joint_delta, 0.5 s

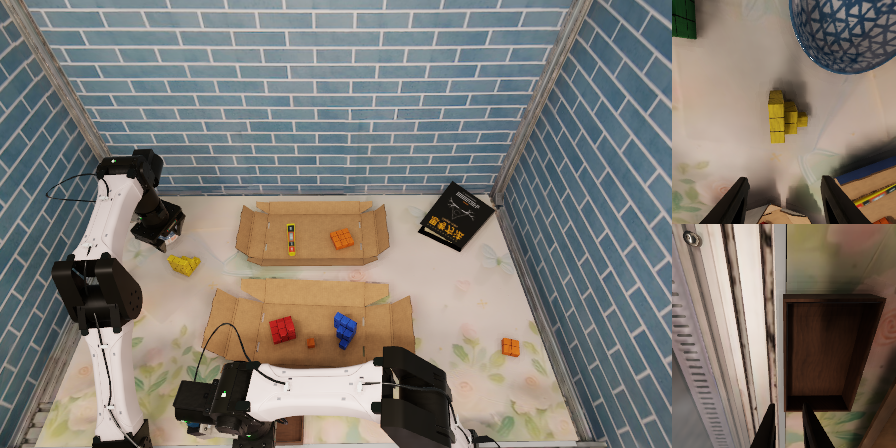R joints 83 114 94 -70 0 -8, 48 70 84, -1 -1 -100, 100 1 -1, 19. L joints 3 135 140 -90 0 -63, 463 333 135, 7 0 -100, 91 -40 6, 52. Camera -119 -62 895, 64 -1 -77, -1 -100 0

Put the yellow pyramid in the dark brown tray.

R500500500499500500501 L503517358613493503499
